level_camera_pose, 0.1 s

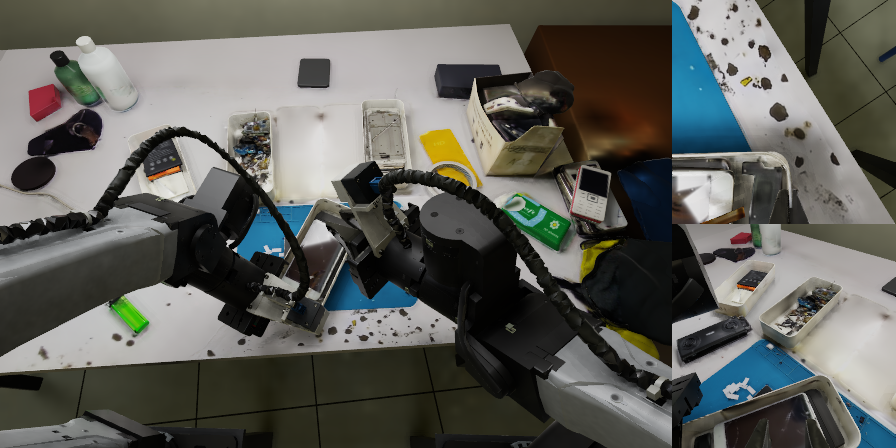R 0 403 219, -66 38 64, 70 1 72, 22. L -67 516 134, 55 82 -16, -43 11 -90, 2. Camera 549, -1 88 48, 100 1 0
R500601305434538564570501572022 L483629284555582484457511410002

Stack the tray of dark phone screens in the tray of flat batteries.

R500601305434539564570501572022 L483623284555583485458512410000
